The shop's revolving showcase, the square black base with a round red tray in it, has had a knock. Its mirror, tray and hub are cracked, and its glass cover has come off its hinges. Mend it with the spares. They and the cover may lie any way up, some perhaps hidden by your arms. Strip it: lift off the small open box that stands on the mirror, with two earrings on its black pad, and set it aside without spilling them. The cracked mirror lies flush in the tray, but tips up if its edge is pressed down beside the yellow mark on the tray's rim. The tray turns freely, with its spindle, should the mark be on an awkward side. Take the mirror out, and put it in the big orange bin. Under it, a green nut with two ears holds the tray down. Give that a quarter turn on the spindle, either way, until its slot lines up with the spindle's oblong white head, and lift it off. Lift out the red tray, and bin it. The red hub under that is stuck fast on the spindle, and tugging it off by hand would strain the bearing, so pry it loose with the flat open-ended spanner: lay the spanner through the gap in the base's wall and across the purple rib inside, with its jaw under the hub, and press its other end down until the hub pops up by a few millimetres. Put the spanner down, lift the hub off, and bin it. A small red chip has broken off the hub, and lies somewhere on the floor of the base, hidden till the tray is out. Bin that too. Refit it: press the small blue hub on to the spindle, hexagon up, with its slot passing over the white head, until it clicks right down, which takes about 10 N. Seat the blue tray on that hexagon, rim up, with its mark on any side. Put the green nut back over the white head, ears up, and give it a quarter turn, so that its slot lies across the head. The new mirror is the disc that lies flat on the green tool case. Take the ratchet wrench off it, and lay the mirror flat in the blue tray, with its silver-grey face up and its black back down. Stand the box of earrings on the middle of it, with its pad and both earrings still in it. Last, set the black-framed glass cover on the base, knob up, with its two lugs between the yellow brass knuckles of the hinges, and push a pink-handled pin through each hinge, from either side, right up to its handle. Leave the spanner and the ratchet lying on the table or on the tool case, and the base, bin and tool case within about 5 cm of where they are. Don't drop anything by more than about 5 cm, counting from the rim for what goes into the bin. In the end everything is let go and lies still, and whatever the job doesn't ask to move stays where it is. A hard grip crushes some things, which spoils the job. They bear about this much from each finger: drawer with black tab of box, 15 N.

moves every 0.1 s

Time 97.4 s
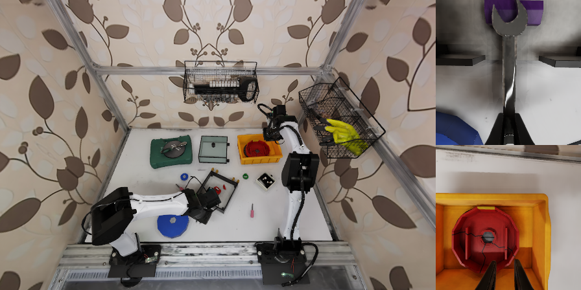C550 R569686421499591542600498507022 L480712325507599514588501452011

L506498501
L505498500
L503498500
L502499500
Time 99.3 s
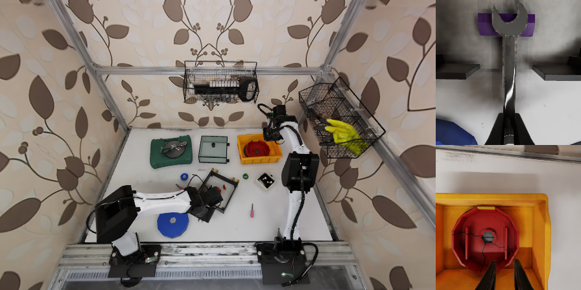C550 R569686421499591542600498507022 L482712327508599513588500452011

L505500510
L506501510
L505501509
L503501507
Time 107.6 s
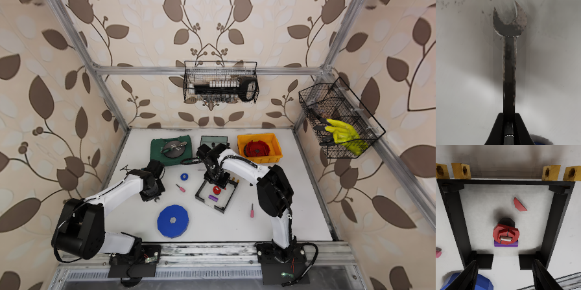C550 R497695356499600500588501453061 L421708349487598516585503552011

L500510512501499496490
L506512510502502496490
L508515508501503496490
L508514508501503496490
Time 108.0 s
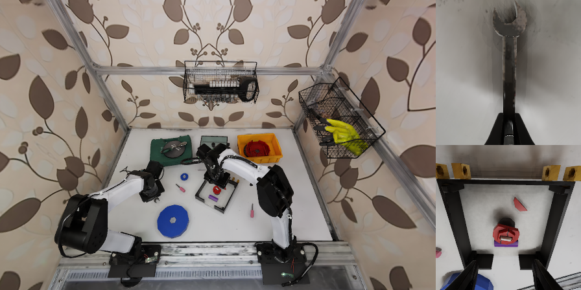C550 R497695356499600500588501453061 L420712349486598515584503554011

L508511509502503496490
L508507510502503495490
L508506509502503496490
L508507509502503496490
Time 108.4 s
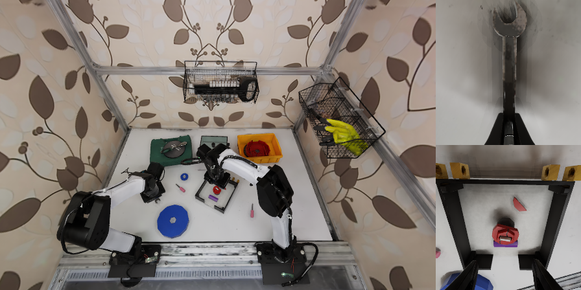C550 R497695355499600499588500453061 L420715350487598516584502554011

L507509507501503496490
L507508507501503496490
L507505507501503496490
L507502508501503496490
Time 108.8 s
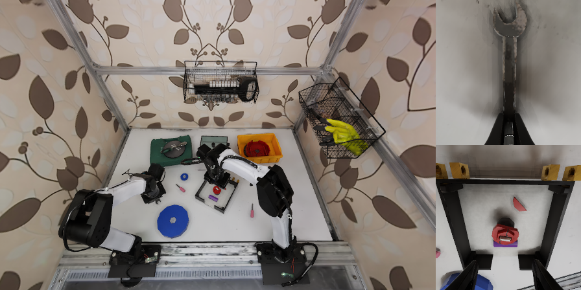C550 R497696355499600499588500453061 L420717350487598516584502554011

L507500507501503496490
L507500506501503496490
L507500506501503496490
L507500506501503496490
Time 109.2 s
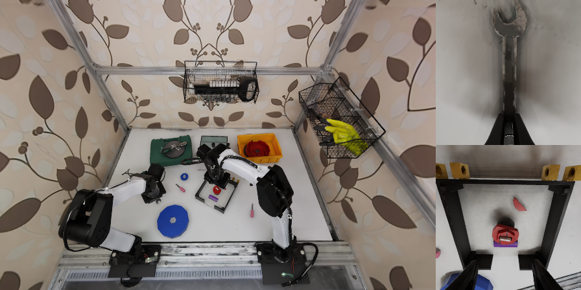C550 R497696356499600499588500453062 L420717350488598517584501554011

L506500505500503497490
L504500504500503498490
L503499503
L503499502
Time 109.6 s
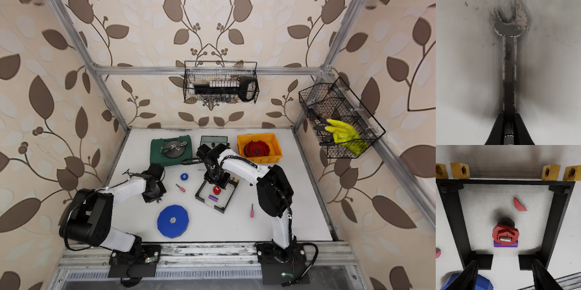C550 R497696356499600500588500453062 L421717351490598518585499552011

L502499501
hold
hold
hold
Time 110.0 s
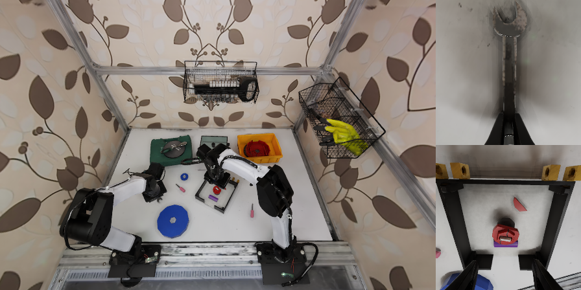C550 R497696356499600500588500453062 L422717352491598518586499551011

hold
hold
R497508502503506500500 L500500499500500500519
R494516504506512501500 L499500499500500500519
R492521506509517502500 L500500499500499500516
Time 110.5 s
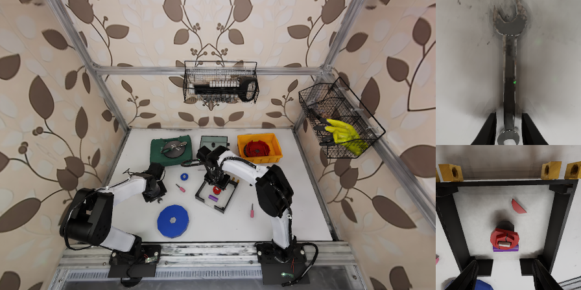C550 R497700355500600501586500448062 L422717351491598517586499551029

R488520509512520503500
R490515510511516502500 L499485501
R494511509508510502500 L499470501
R498509507505506501500 L499461501
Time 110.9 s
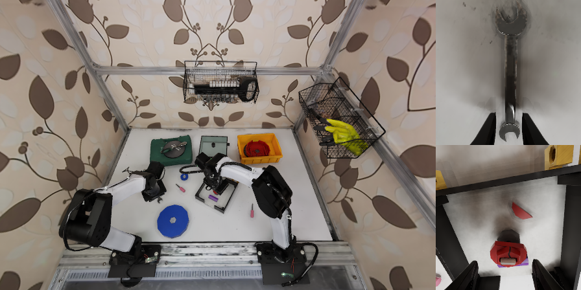C550 R495706356500600507578504438062 L422713352491598516586499551029

R502510503502503499500 L500461511504507500500
R504511501500502498500 L500469517504515500500
R503509501 L500476523503521500500
R503507501 L501478527504525500500
